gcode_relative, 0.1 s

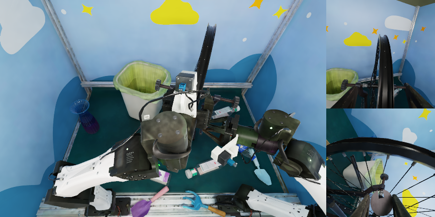R 168 -78 431, 45 86 -24, 22 15 96, 32. L 183 -6 584, 94 -34 7, -34 -93 14, 67. Camera -101 86 870, 61 -4 -79, -3 -100 3

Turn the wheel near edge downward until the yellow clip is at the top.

T1 G91 G1 X0.0 Y0.0 Z0.0 A0.0 B0.0 C0.0 S27.4
T2 G91 G1 X8.9 Y-3.7 Z0.6 A0.1 B0.4 C0.0 S67.6
